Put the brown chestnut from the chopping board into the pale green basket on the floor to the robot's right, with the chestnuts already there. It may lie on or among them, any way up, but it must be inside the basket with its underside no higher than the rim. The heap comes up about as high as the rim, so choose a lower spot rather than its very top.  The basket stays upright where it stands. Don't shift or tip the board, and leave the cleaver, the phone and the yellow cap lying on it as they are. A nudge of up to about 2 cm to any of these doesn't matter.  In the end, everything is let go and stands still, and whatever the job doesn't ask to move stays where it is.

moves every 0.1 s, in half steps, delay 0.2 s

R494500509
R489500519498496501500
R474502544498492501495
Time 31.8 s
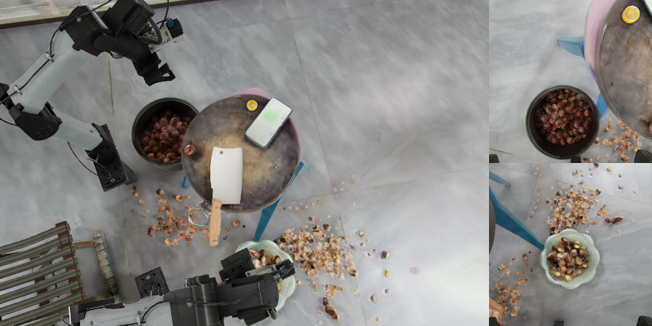C573 R512724254543588520543499410092 L454725386542589517543497410092

R461504564499490503495
R445510590498488504494
R434510599498488504500
R428516605498490501495
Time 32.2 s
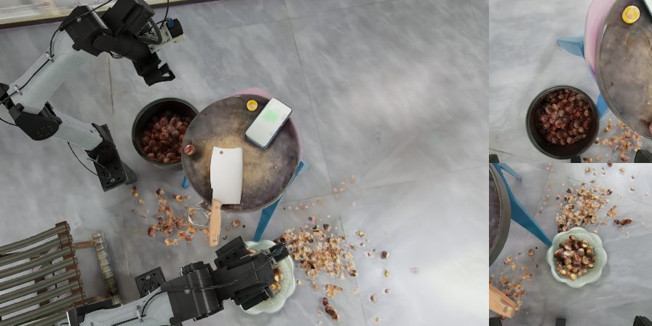C573 R508726263539589522551499414087 L454725386542589517543497410092

R432520603498492501500
R436526603498494501500
R443532605498494501500
R445544609498494504495
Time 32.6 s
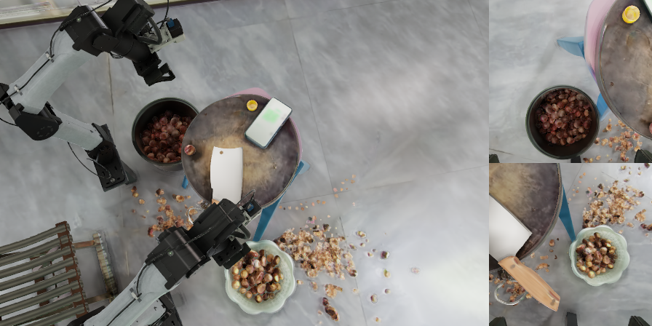C573 R497729281534591525563498422081 L454725386542589517543497410092

R445550609496492505495
R444552607496492505494
R442554608497490502500
R441556606497488502500
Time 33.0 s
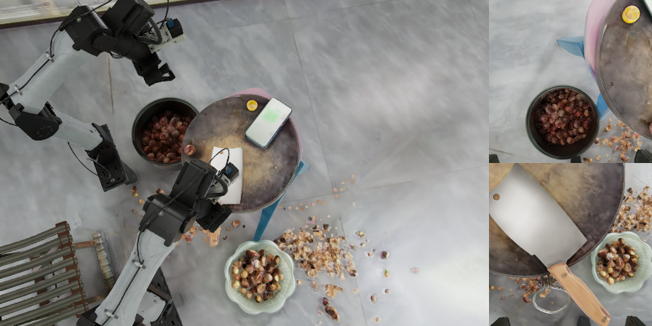C573 R486735300529592527571498430077 L454725386542589517543497410092

R443556605497488502500
R448554599499488503495
R453546599501488502495
R458532588504488502494
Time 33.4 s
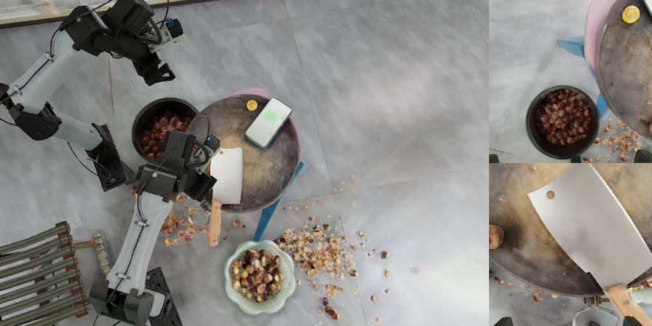C573 R474748320522594525579497439072 L454725386542589517543497410092

R461526582506490501500
R468518567506492501500
R471514558507492503500
R479506545508496502494
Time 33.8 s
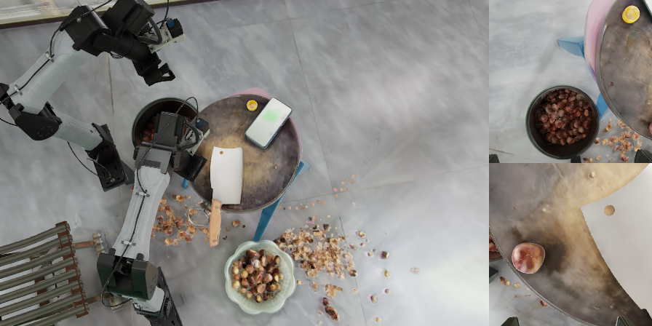C573 R467757332519595524584497446065 L454725386542589517543497410092

R484500537508496502494
R487492528508498502500
R491488523508500502500
R492486520508500502500
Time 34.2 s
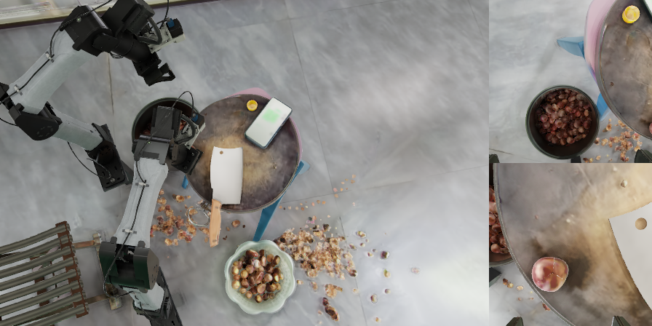C573 R465760337518595525586497448059 L454725386542589517543497410092

R492486520508500502500
R492486520508500502500
R492486520508500502500
R494490516
R495496511
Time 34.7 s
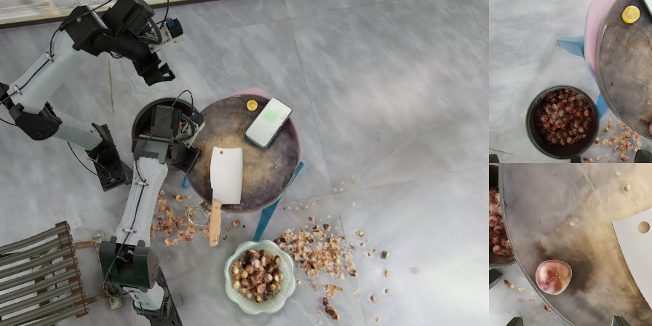C573 R464760338518595526586498448059 L454725386542589517543497410092

R498500504
hold
hold
hold
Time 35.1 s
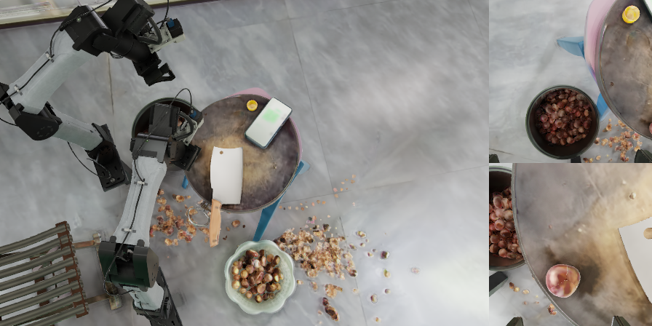C573 R463759339518594528586499448059 L454725386542589517543497410092

R501518509
R501532516
R499546513
R497542499493500500500
R499542491490500499500
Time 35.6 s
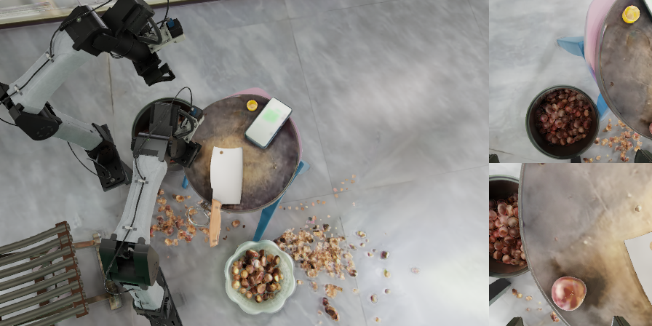C573 R464760343518593531586501448059 L454725386542589517543497410092

R502538492491500501500
R504540492493500500500
R503542491493500500500
R505540489491500501500
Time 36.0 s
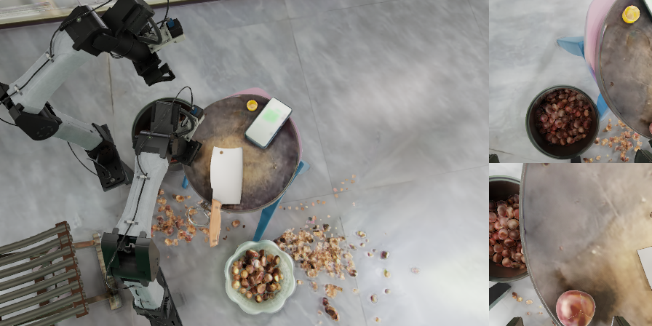C573 R464763345518593531586501448059 L454725386542589517543497410092

R507538488490500499500
R507538488491500501500
R507534488493500500500
R506528484493500500500
